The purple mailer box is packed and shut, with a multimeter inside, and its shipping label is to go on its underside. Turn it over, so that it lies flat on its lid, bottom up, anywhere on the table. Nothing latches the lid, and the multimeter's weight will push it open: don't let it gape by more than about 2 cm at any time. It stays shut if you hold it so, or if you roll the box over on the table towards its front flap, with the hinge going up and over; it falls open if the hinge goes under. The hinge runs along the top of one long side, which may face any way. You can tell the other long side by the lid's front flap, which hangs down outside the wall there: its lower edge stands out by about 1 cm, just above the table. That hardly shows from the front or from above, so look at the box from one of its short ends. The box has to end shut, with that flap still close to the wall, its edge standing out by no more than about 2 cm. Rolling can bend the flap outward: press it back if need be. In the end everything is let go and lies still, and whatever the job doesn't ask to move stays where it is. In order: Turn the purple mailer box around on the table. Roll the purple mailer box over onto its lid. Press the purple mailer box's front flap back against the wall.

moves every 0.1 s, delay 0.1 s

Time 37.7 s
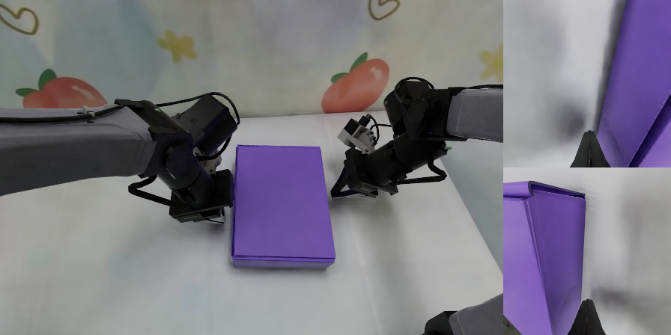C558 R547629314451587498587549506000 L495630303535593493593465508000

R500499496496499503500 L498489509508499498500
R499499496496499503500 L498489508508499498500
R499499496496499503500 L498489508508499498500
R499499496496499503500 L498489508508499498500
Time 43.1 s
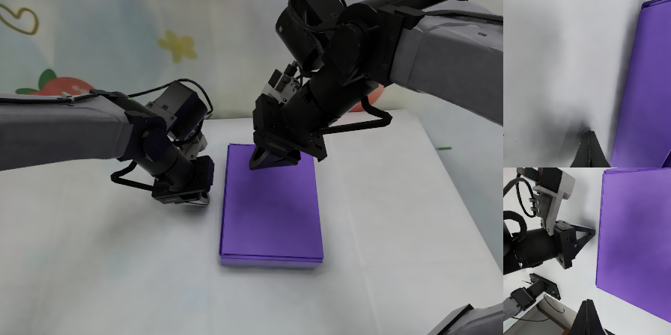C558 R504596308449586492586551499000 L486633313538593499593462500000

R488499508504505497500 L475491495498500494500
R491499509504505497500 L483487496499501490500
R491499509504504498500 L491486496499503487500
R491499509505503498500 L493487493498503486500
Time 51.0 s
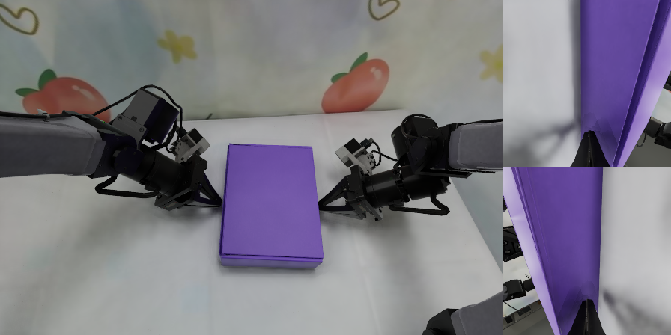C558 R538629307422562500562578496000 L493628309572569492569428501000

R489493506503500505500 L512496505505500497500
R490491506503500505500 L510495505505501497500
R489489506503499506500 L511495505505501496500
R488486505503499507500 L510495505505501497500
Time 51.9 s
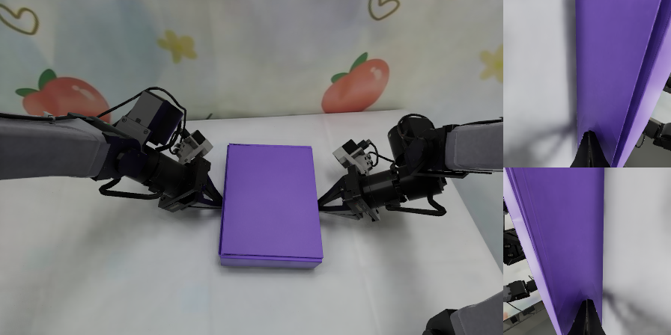C558 R537629307421562500562579493000 L494628309572569492569428502000

R484474506505498507500 L507495505505502498500
R484476506505498507500 L507494505505501498500
R485478506505498507500 L507494505505502498500
R485480506505497507500 L508494505505502498500
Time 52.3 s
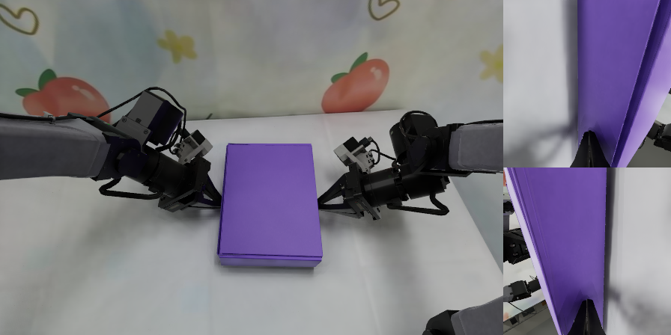C558 R536627307421562501562579494000 L494628309572569492569428502000

R485481506504497507500 L508494505505502498500
R485481507504497507500 L508494505505502498500
R485481506504497507500 L508494505505502498500
R486483506505498507500 L508493504505502497500
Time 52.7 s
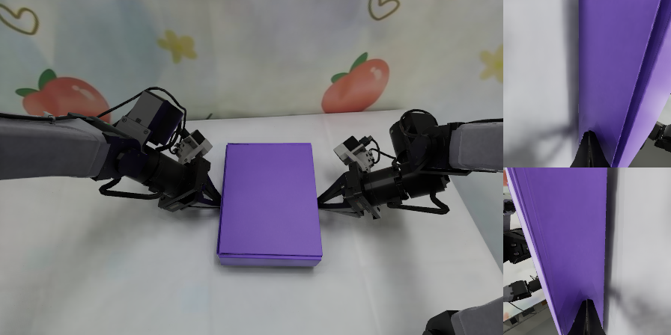C558 R536626307421562501562578494000 L494629310572569493570428502000

R487484505504498507500 L509493504504502497500
R487484505504498507500 L509493503504502497500
R487485505504498507500 L509493503504502497500
R487485505504498507500 L509493503504502497500
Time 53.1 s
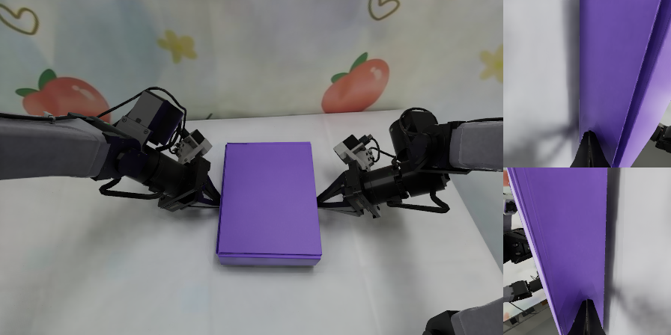C558 R536626308421562501562578494000 L494629310571570493570429502000

R487485505504497507500 L509493503504502497500
R487485505504497507500 L509492503504502497500
R487485505504498507500 L509493503504502497500
R487485505504498507500 L509493503504502497500
R487485505504498507500 L509493503504502497500
R487485505505497507500 L509493503504502497500
R487485505505497507500 L509493503504502497500
R486482502504498507500 L509493501505502497500
R485480499503498507500 L509494498505502497500
R483476497503497507500 L508495497504502498500
R482475496502497507500 L507494495504503498500
R481475496501497507500 L506494494504503498500
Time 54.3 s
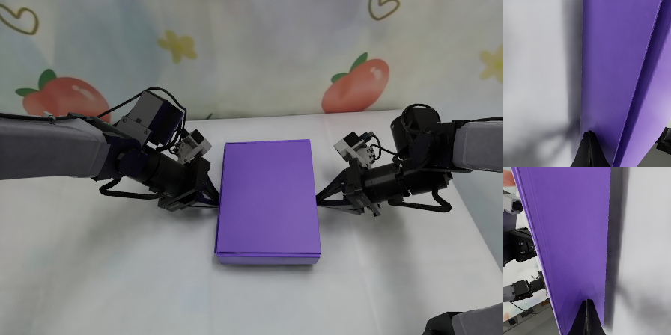C558 R535623308421562502562579495000 L494629310571571494571429502000

R481475496500497506500 L505494493503503498500
R479475495499496504500 L505494493503503500500
R478475495498496502500 L504494492502503502500
R478477495498496500500 L504493493502504503500
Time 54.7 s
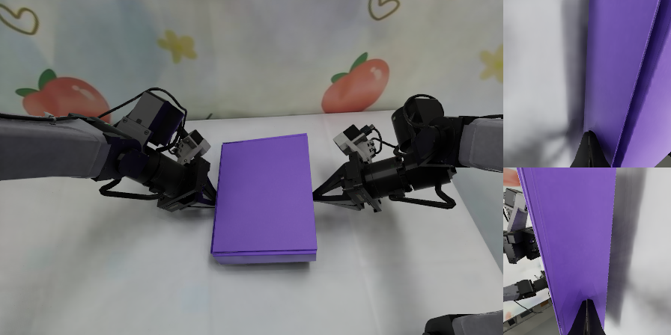C558 R533618308421562502562579496000 L493630310569572495573431502000

R479480495498497497500 L504491493502504503500
R482484495497498495500 L505489495503504503500
R484487495497498493500 L506487497503504502500
R485488496497498493500 L506486498503504503500
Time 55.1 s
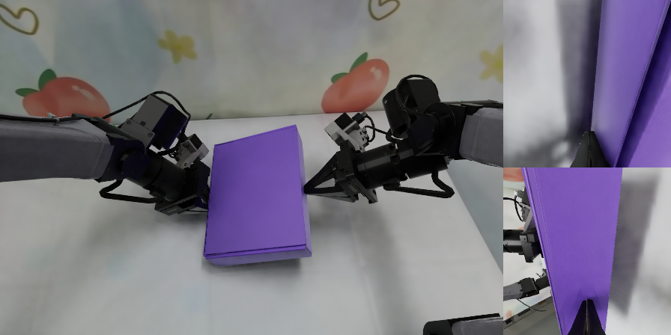C558 R528612308424565501564576498000 L491632309563577494578437503000

R484487496497498493500 L505486499503505504500
R483487496498498493500 L505487499504505505500
R482487497498499493500 L505488500504505506500
R481487498498499493500 L505489501504505508500
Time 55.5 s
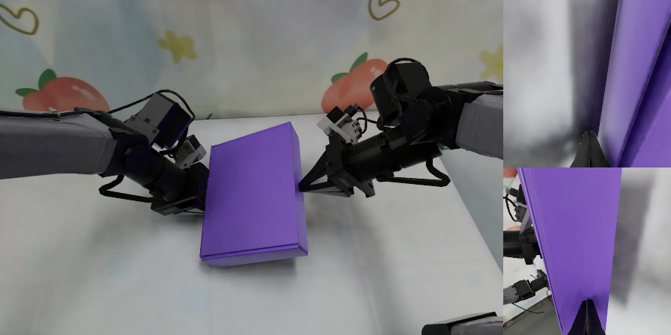C558 R526609307430572498572570496000 L489633308555583494584445503000

R478485499499499493500 L504491501504504510500
R476484499499498493500 L505493503504504511500
R474485499499498494500 L505494504504504511500
R471485500499498494500 L505494505505503507500
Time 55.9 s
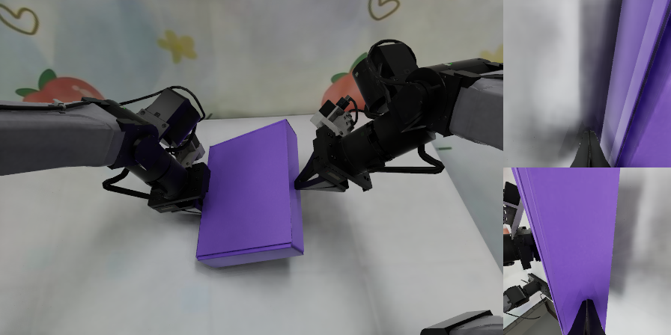C558 R524606306440580497580560495000 L486633308542591494591458502000

R468488500499498494500 L505493506505503503500
R464490502499498494500 L503493506505503499500
R462495504499498494500 L501493506505503498500
R461499505499499496500 L497494506504502498500
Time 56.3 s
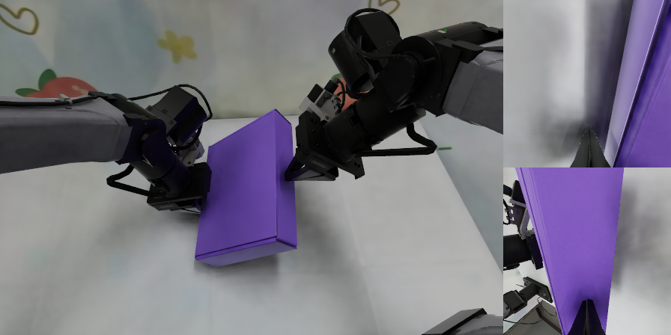C558 R519600306449586498586551495000 L485633309535593494594465501000

R458502506 L492495506504502499500
R458505506499500500500 L486496505503502499500
R500500500500500500500 L500500500500500500500
R500500500 L500500500
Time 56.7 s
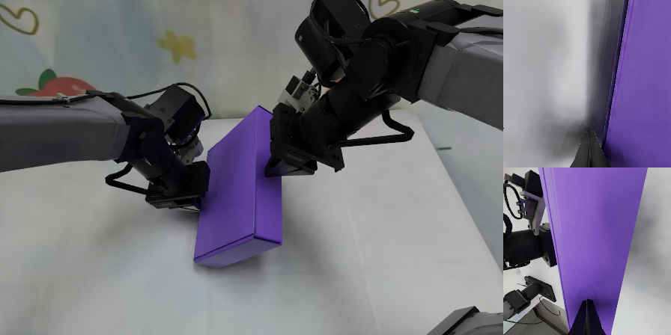C558 R510596306450587496587550497000 L484633310535594495594465500000

R507504500
R505504499
R505504501
R505504501
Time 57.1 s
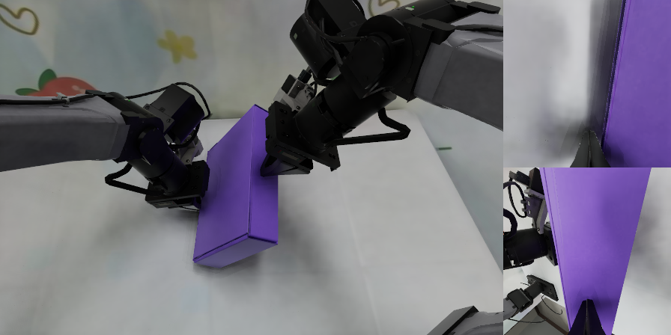C558 R509596306450586495586550497000 L484633310535594496594465500000

R503508500500500499500
R500512500
R497511501 L498500500
R494509501 L497500500
R490508501 L495499500
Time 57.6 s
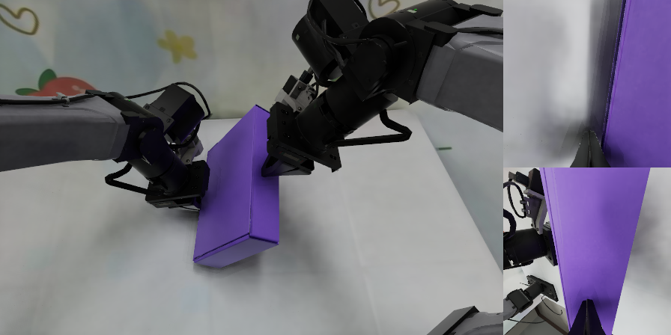C558 R510596305449586496586551497000 L484633310535594496594465500000

R486507501 L492499500
R481507501500500497500 L488498500
R478507502500501497500 L485498499
R477508504500502496500 L481497498
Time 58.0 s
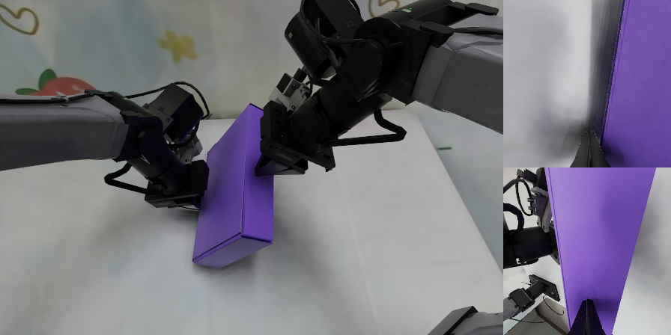C558 R506595305448585496585552498000 L484633310535593495594465500000

R479510505500503495500 L476496497
R480512506500504494500 L470496496
R481513507500504494500 L466495494
R483515507501504493500 L465490493501501499500
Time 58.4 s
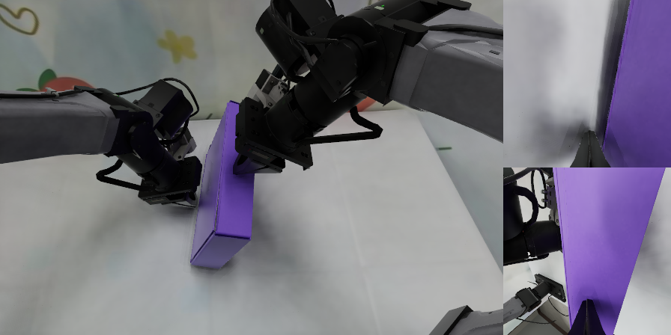C558 R499593304446584496584554500000 L480633312537593495593463501000

R484516508501505493500 L464486493501501495500
R488516508501505493500 L467482492501500491500
R492517508500505493500 L473481494501500489500
R496517508500504492500 L480482493501501488500
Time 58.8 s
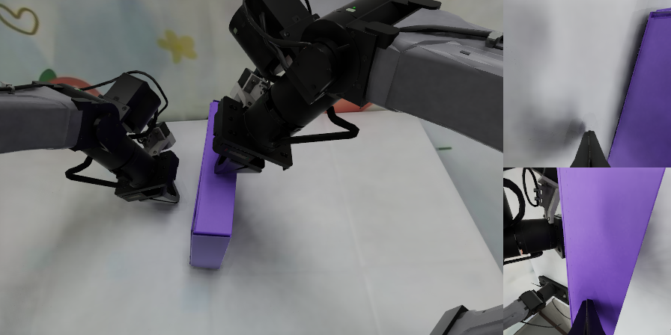C558 R492593304446584497584554500000 L472630313543590496590457503000

R498517508500504492500 L486486492501502491500
R500517508500504492500 L488487491501502492500
R502517508501504492500 L489488491501502492500
R502517508501504492500 L488487491502501492500
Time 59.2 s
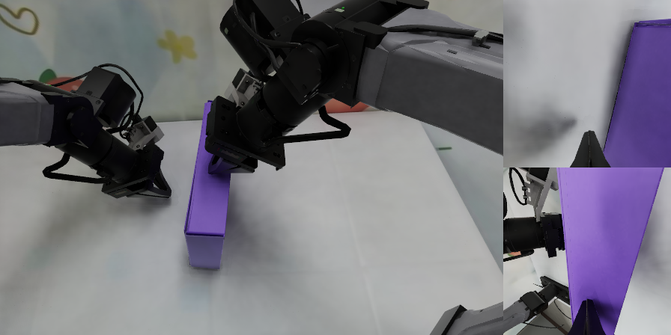C558 R491593304445584497584555499000 L469627313553585497585448504000

R501517508501504492500 L487487491502501492500
R501517508501504492500 L488487491501500492500
R501518508501503492500 L490488492501501494500
R502518508501503492500 L491491491501501496500
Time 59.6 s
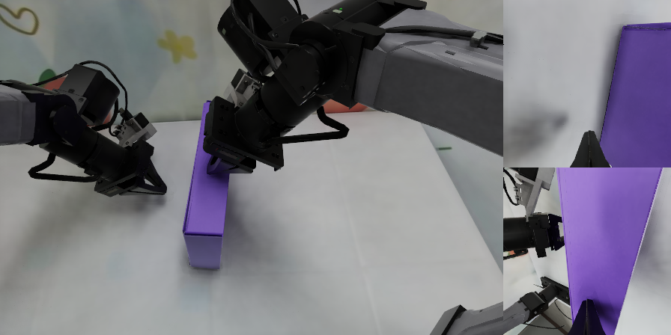C558 R490593304445584497584554498000 L468624314560580498580440504000

R503517508501503492500 L492494490
R504517508500503492500 L492495490
R504517508500504492500 L492496490
R505517508500503492500 L491496490
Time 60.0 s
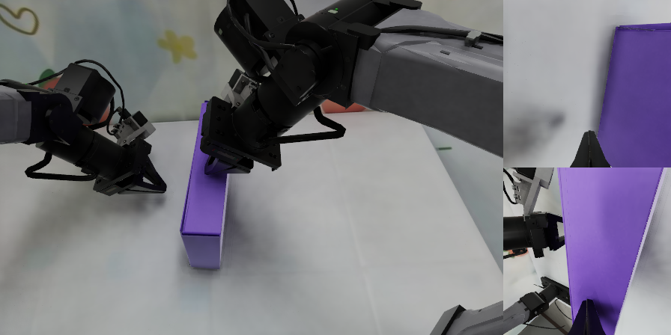C558 R489593304446584497584554499000 L468623314562578498578438504000

R506516507501503492500 L493496492
R507516507501503492500 L495498495
R507516507501503493500 L497501496
R507516507501503493500 L498503495
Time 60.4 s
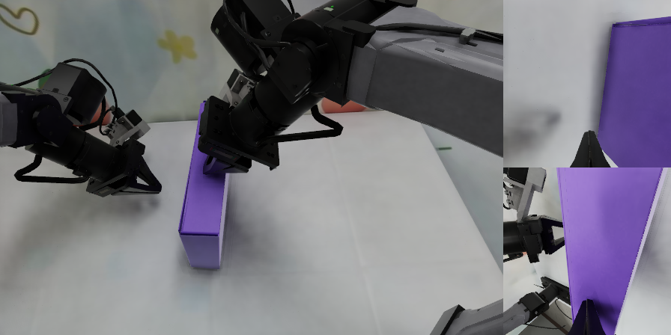C558 R489593304446584496584554498000 L466622313562578500578438502000

R507516507501503493500 L499502496
R507516507501503493500 L499502497
R507516507501503493500
R507516507501503493500
R507516507501503493500
R507516507501503493500
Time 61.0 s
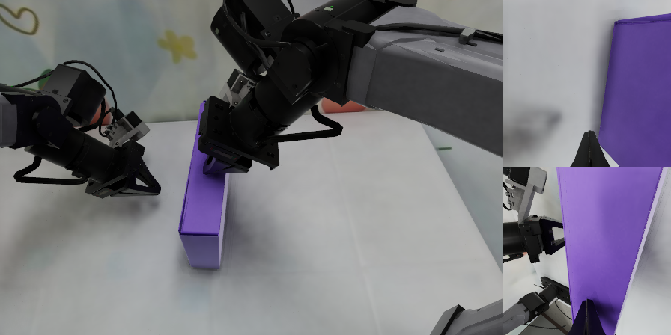C558 R489593304446584496584554498000 L466622312562578499578438502000

R507516507501503493500
R507516507501503493500
R503516506501503492500 L499495500500499497500
R500516506500503492500 L498490500500499493500
R489517507500503491500 L498485501500498490500
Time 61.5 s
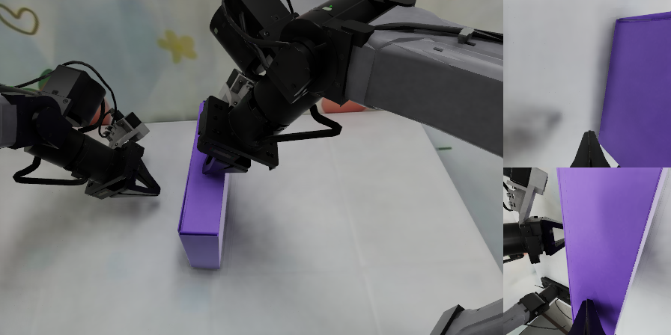C558 R488593304446584496584554498000 L465622312563578499578437503000

R482518507500504491500 L499480502501499487500
R476522508501504491500 L501479501502499486500
R476525508501505490500 L502478500502500486500
R476528509501505491500 L502479500502500486500
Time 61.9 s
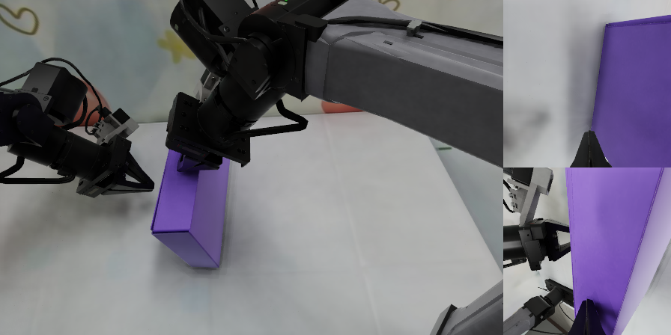C558 R478593305446584496584554499000 L463618312570571500571430506000

R477530510500505491500 L503477502503500485500
R481530510500505492500 L499488501502500489500
R485530510500506492500 L496498501502501492500
R489529509501506492500 L495504503503501495500
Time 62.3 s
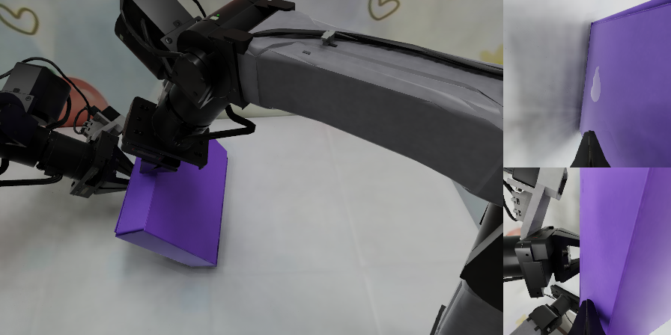C558 R465596305445583496583555501000 L462614311577563501563423508000

R492527508501505492500 L495508503503502497500
R493523508500505492500 L495512503503502497500
R493519508500504492500 L494515504502502498500
R494514507500504491500 L494518504
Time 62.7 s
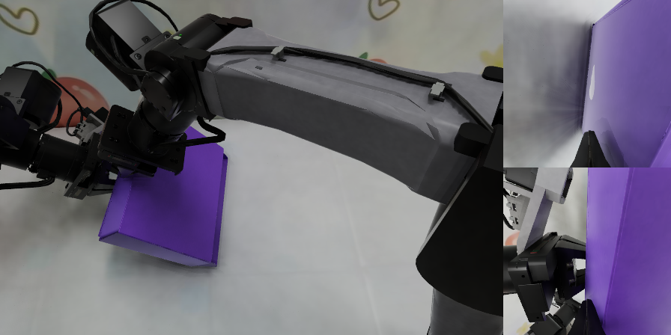C558 R457600305445583497583555500000 L460615311579562502561421507000

R494510506500504491500 L495519504
R494499508501504494500 L495521504501502498500
R493488509502503498500 L494524504502502498500
R497482509502503500500 L492529504502502497500
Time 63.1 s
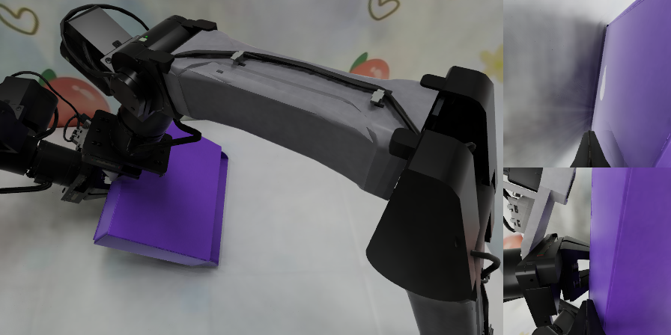C558 R453604306450587496587550498000 L457619311579562502562422507000

R499477509503503501500 L491532504502501498500
R499477508503502502500 L492532505502501498500
R499479508503502503500 L495531505503502498500
R499481508503501503500 L497522506504502498500
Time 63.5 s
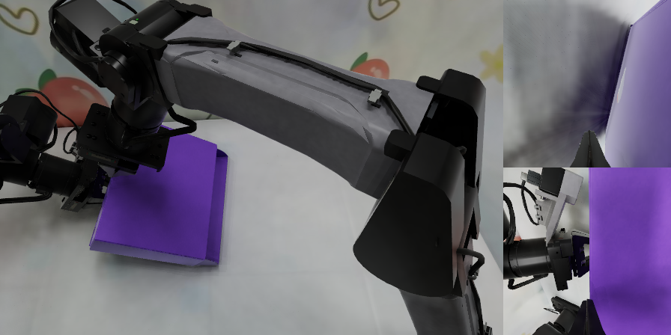C558 R454601306453588496588547497000 L453628311579562501561422509000

R499481508503501504500 L498514505504502498500
R500479509504501505500 L495507505503501498500
R502479509504501505500 L491506505502501498500
R506478509505501506500 L487506504
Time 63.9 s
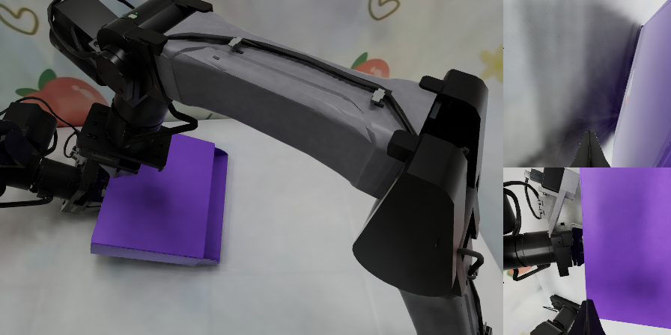C558 R455600305454589495589546496000 L451631311579562503562421506000

R510477508505501506500 L486505504
R516476507505501506500 L485503504500502498500
R518467510507501509500 L484502504500502497500
R521461512508500511500 L482502504499502497500
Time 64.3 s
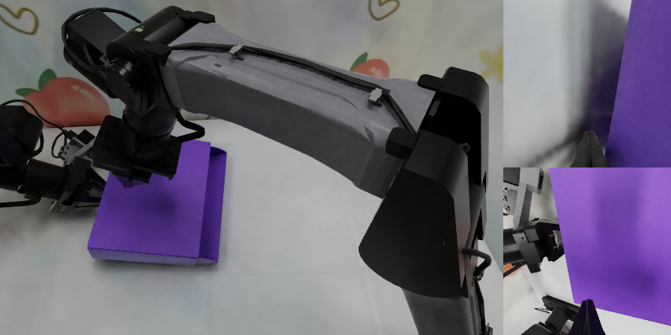C558 R460605303459591492591540494000 L446632312578562504562421505000

R522461513509500512500 L482502502498502497500
R512463513509499512500 L489501501498502498500
R509468511509498512500 L491500500498503498500
R507470510509498512500 L492500499498502498500
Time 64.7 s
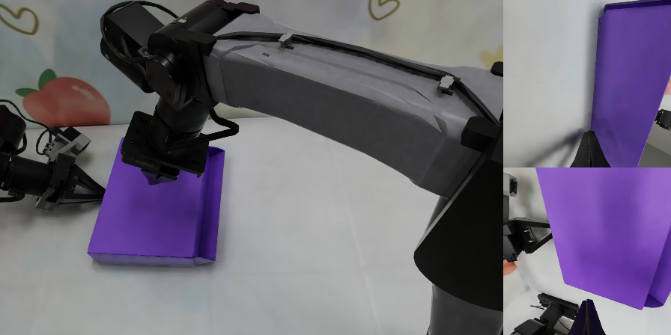C558 R469602304459591494591540493000 L440631313579561505561421504000

R510472508508498512500 L490500500498502498500
R504469510508499512500 L493501500497501498500
R500467511508498513500 L496499500497501498500
R497468510508498513500 L498497500497501498500
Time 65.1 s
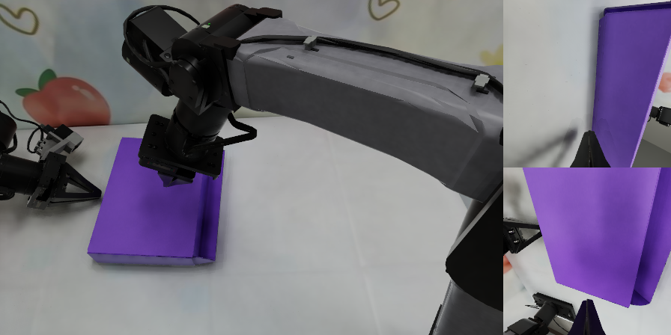C558 R474603304460591494591540493000 L437630313579561505561421503000

R499470508507498512500 L497496500497501498500
R499470508507498512500 L497494502497501499500
R499469508507498512500 L497492502
R499469508507498512500 L497492502
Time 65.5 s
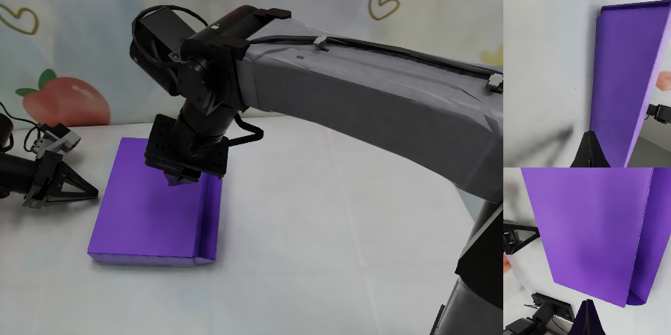C558 R476603304460591495591540494000 L436628313579561504560420504000

R497469508507498512500 L497494501
R495469508507498512500 L498496502
R493470508507498512500 L499497502
R493470508506499512500 L499498503
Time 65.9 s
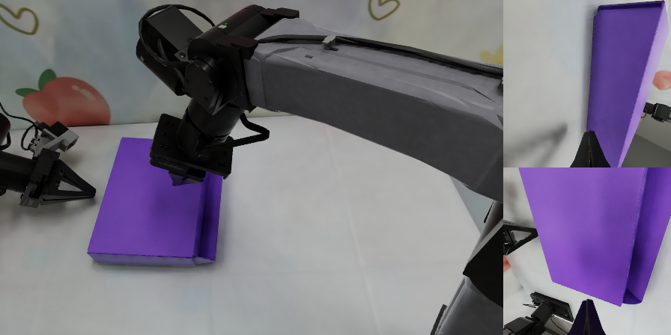C558 R477603304460591495591540494000 L436627312580560503560420505000

R493470508506499512500 L499498504
R493470508506499512500 L499498504
R494473507506499511500 L499499503
R495481504505499508500
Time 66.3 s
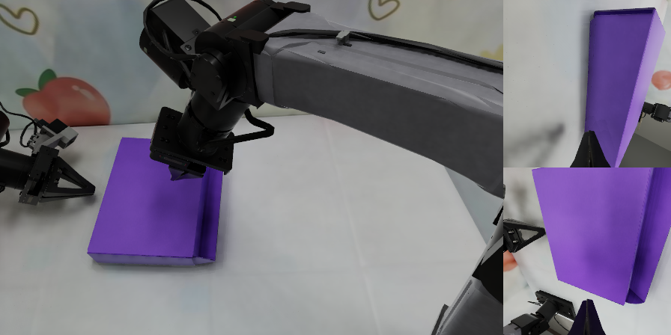C558 R476599305455589497589545495000 L435626313580560503560420504000

R496492502502499504500 L500503498
R498500501 L500503499
R499503500 L500503499
R500503501 L500503500
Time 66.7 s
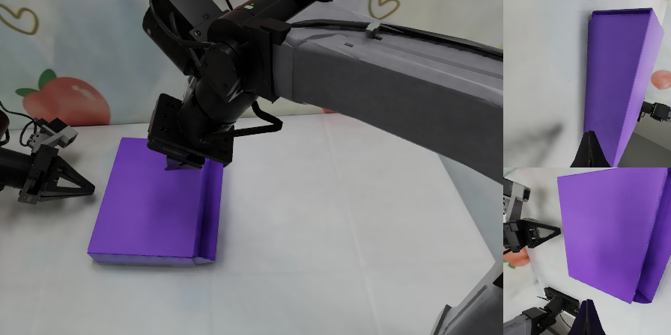C558 R475595306449586500586551498000 L435626313580560502560420504000

R500503501 L500502500
R500503501
R500503501
R500503501
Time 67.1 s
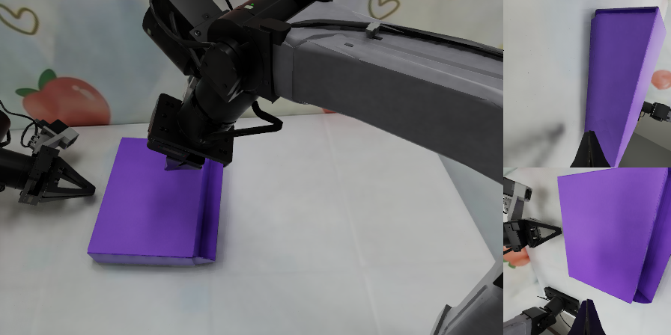C558 R475595306449586499586551498000 L435626313580560502560420505000

R500503501
R500503501
R500503501
R514506502
R529509503
R538511503
R541506501
R536499501503497504500
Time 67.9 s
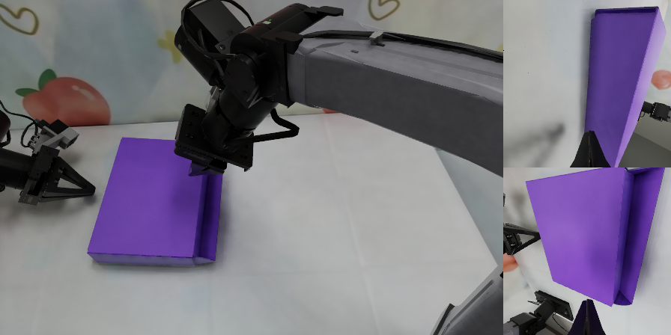C558 R484602308454589497589546493000 L435626313580560502560420505000

R531499500504497505500
R528509500503497505500
R526517499503497504500
R522519499503497504500
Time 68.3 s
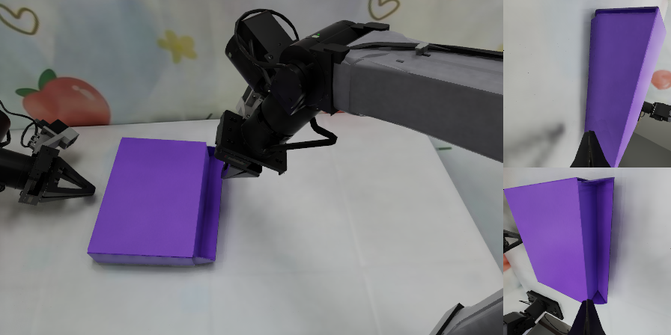C558 R496607309453588497588547493000 L435626313580560502560420505000

R516522500504497504500
R510524501505497505500
R506523501505497505500
R501527502505498505500
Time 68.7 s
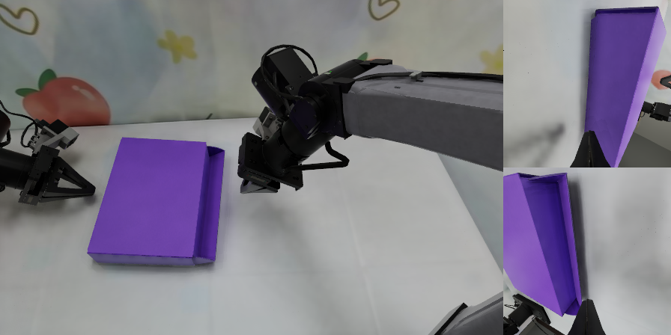C558 R503618309453588495588546493000 L435626313580560502560420505000

R497532503505498505500
R496535502503498504500
R490533502502499503500
R485527502502499502500
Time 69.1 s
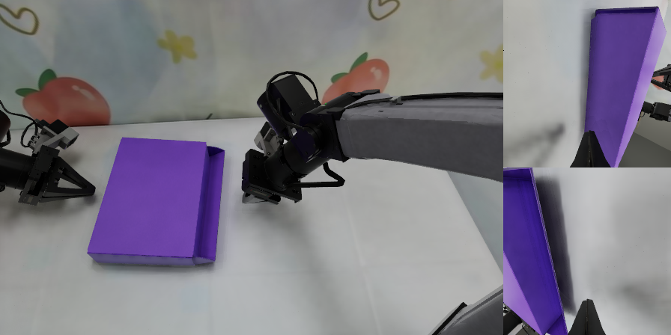C558 R504628309451587497587548495000 L435626313580560502560420505000

R478516502502499502500
R475510500
R472499498
R468488502
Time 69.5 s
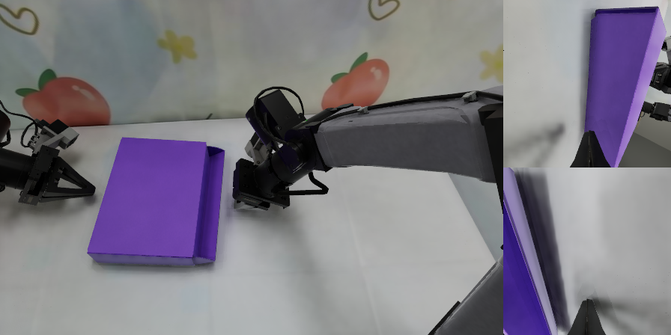C558 R499634309451587497587549497000 L435626313580560502560420505000

R471486504
R478491502
R487497499499503498500
R494501497498503496500
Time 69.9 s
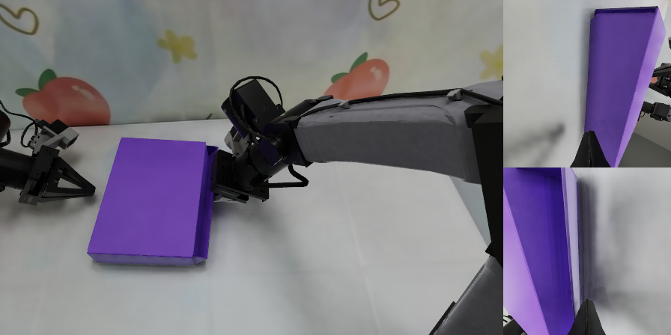C558 R490629311447585498585553500000 L435626313580560502560420505000

R495502497498503496500
R494501498499503496500
R492502498499502497500
R492502498499502497500
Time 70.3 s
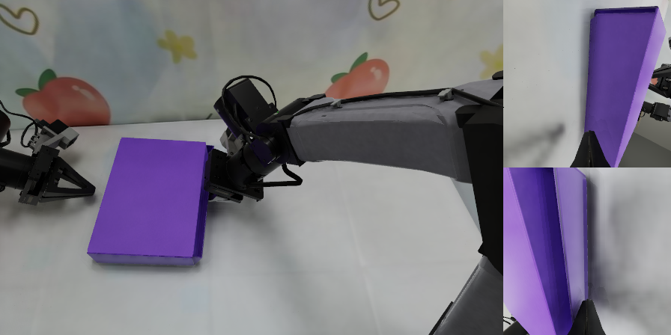C558 R487629311447585498585553498000 L435626313580560502560420505000

R492502498499502497500
R495502498500502497500
R497502498500502497500
R499502498500502497500
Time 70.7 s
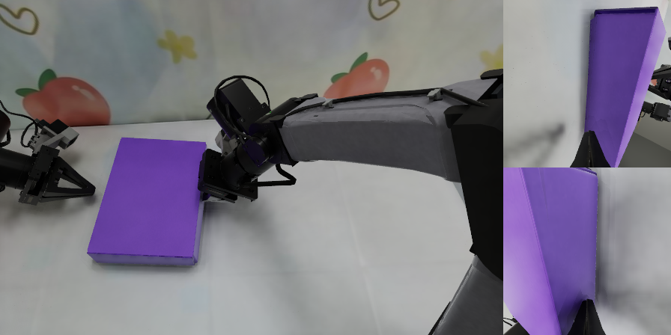C558 R485629311447585498585553498000 L435626313580560502560420505000

R499502499500501497500
R499501499500501497500
R499501499500501497500
R500501498
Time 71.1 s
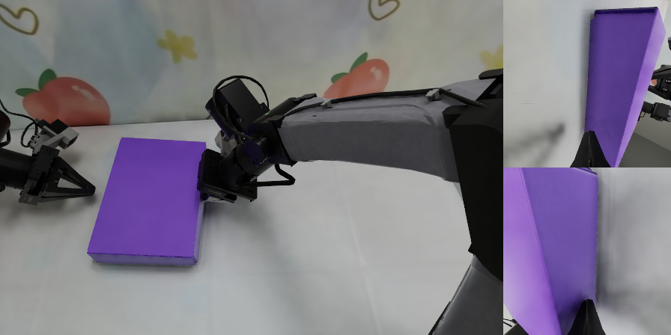C558 R485629311448585498585552498000 L435626313580560502560420505000

R500501498
hold
hold
hold
